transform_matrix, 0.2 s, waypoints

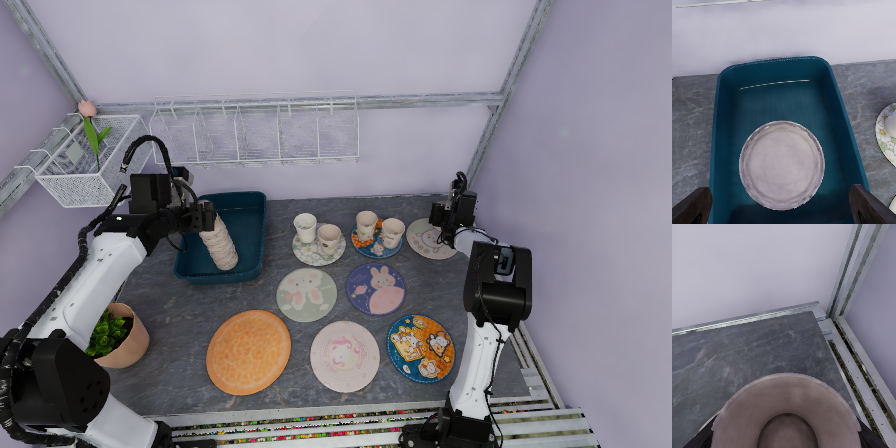R 595 -450 101, 84 -21 -50, -24 -97 0, 70. L 483 267 254, 76 -6 -64, -8 -100 0, 84. Camera -63 -49 818, 65 -4 -76, -6 -100 0
right matrix: 0.486 -0.242 0.839 0.595 -0.119 -0.970 -0.211 -0.450 0.865 0.002 -0.501 0.101; gripper: 0.070
left matrix: 0.641 -0.075 0.764 0.483 -0.046 -0.997 -0.059 0.267 0.767 0.003 -0.642 0.254; gripper: 0.084

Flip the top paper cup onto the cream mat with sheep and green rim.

right matrix: 0.479 -0.242 0.844 0.601 -0.121 -0.970 -0.210 -0.450 0.870 -0.001 -0.493 0.084; gripper: 0.064
left matrix: 0.640 -0.075 0.765 0.509 -0.046 -0.997 -0.059 0.262 0.767 0.003 -0.641 0.235
